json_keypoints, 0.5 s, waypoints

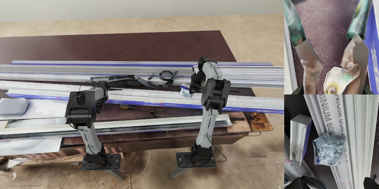R 454 -319 142, 6 15 -99, -95 32 -1, 83. L 347 351 95, 11 52 -85, 99 -17 3, 70. Camera -155 20 974, 56 1 -83, -2 -100 -2
{"right": {"points": [447.1, -336.8, 260.9, 502.7, -335.5, 142.8, 405.1, -302.6, 142.1]}, "left": {"points": [333.7, 288.3, 196.8, 391.7, 343.3, 96.6, 303.0, 358.4, 94.0]}}

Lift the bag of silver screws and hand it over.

{"right": {"points": [455.1, -339.3, 258.8, 511.9, -339.7, 141.5, 420.4, -295.0, 141.2]}, "left": {"points": [332.7, 298.2, 195.2, 369.1, 365.0, 99.2, 320.6, 372.6, 98.7]}}
